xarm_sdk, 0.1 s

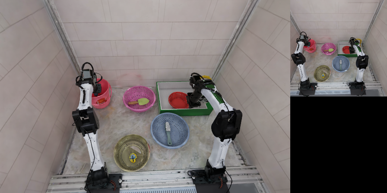R 416 -263 162, 15 3 -99, 99 5 15, 36. L 576 422 170, 54 11 -83, -9 99 7, 33. Camera -126 82 909, 65 -3 -76, -4 -100 1
right.set_servo_cartesian([415.6, -262.9, 162.0, 171.5, -1.4, 93.1])
right.set_gripper_position(332)
left.set_servo_cartesian([575.9, 421.5, 170.1, 175.1, 33.3, -177.3])
left.set_gripper_position(298)

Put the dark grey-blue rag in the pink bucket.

right.set_servo_cartesian([415.8, -262.9, 162.0, 171.5, -1.4, 93.1])
right.set_gripper_position(329)
left.set_servo_cartesian([606.9, 432.8, 104.6, 175.3, 33.6, -177.2])
left.set_gripper_position(0)
